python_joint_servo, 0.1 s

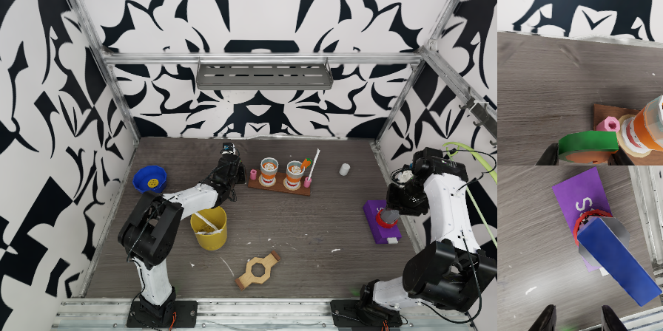R joints -22 82 80 -79 0 0, 250 -403 190, 16 -6 -98, -36 -93 0, 35. L joints -31 103 63 11 -13 -22, 463 90 130, 83 -20 -52, -11 -97 21, 37. Camera -151 59 883, 64 -1 -77, -1 -100 1
right.servo_j([-0.382, 1.433, 1.400, -1.380, -0.002, -0.005])
right.gripper.move(0.035)
left.servo_j([-0.533, 1.804, 1.099, 0.185, -0.223, -0.382])
left.gripper.move(0.037)

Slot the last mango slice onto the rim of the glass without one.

right.gripper.move(0.036)
left.servo_j([-0.600, 1.822, 1.087, 0.371, -0.252, -0.448])
